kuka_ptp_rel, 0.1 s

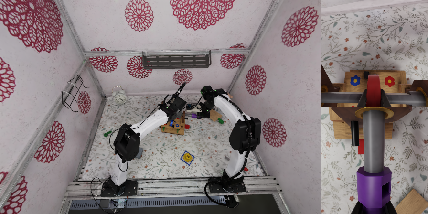R joints 11 110 101 -72 -10 -67, 386 -198 161, 13 20 -97, 97 -21 9, 22. L joints -46 117 102 -37 -23 -26, 420 -29 187, 69 -14 -71, -20 -98 -1, 14. Camera -133 65 891, 64 -1 -77, -3 -100 -1

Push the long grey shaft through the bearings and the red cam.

R: GRIP(0.0)
L: PTP_REL {A1 0.09, A2 -0.18, A3 -0.27, A4 0.12, A5 0.02, A6 0.08}
L: GRIP(38.6)
